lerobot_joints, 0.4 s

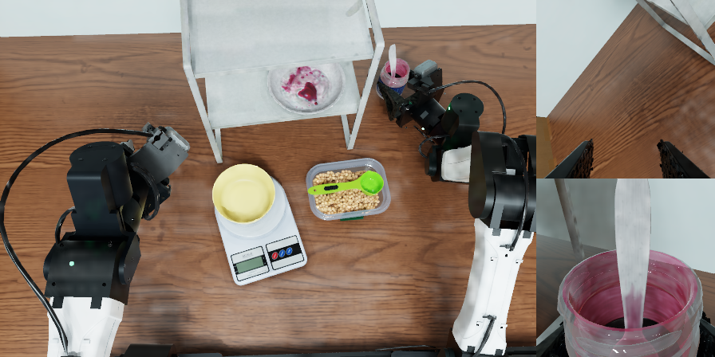R joints -4 142 70 66 -38 -3, 574 -204 73, 85 52 -9, 53 -85 -2, 58. L joints -3 57 55 -34 -5 49, 319 253 281, 81 8 -58, -41 -64 -65, 35. Camera 33 40 911, 36 3 -93, -1 -100 -3
{"right_j1.pos": -4.2, "right_j2.pos": 142.3, "right_j3.pos": 70.3, "right_j4.pos": 65.6, "right_j5.pos": -37.8, "right_j6.pos": -3.3, "right_grip.pos": 65, "left_j1.pos": -2.7, "left_j2.pos": 57.1, "left_j3.pos": 55.0, "left_j4.pos": -33.6, "left_j5.pos": -5.5, "left_j6.pos": 49.2, "left_grip.pos": 39}

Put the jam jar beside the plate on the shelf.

{"right_j1.pos": -4.4, "right_j2.pos": 140.6, "right_j3.pos": 67.4, "right_j4.pos": 67.3, "right_j5.pos": -38.0, "right_j6.pos": -3.6, "right_grip.pos": 20, "left_j1.pos": -2.7, "left_j2.pos": 57.1, "left_j3.pos": 55.0, "left_j4.pos": -33.6, "left_j5.pos": -5.5, "left_j6.pos": 49.2, "left_grip.pos": 40}
